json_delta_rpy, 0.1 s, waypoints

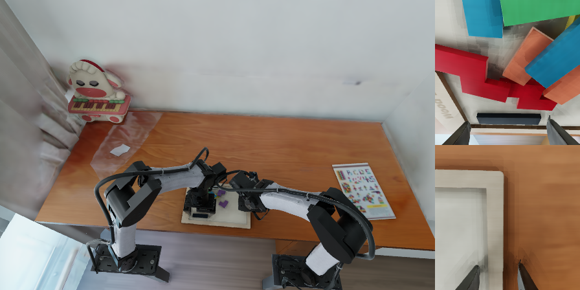R 229 -116 17, 25 -3 -97, -1 -100 3, 33. L 179 77 22, -26 2 -97, 0 -100 -1, 70. Camera -102 -1 906, 57 3 -82, 7 -100 1

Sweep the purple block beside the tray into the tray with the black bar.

{"right": {"position": {"x": -2.1, "y": 1.5, "z": 37.8}, "rotation": {"roll": 6.1, "pitch": -4.4, "yaw": -0.1}}, "left": {"position": {"x": 2.8, "y": 2.6, "z": 39.7}, "rotation": {"roll": -5.4, "pitch": -5.0, "yaw": 0.2}}}
